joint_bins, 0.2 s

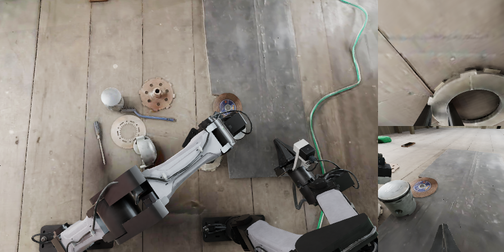R joints -63 94 35 -21 -72 -81, 257 -362 73, 87 40 -29, 42 -91 1, 0. L joints -55 130 102 -63 1 -25, 245 -120 5, -3 2 -100, -50 -87 0, 21. Camera 175 9 768, 19 -13 -97, -2 -99 13

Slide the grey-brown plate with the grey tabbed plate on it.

128 128 128 128 128 128 0 128 128 128 128 128 128 30
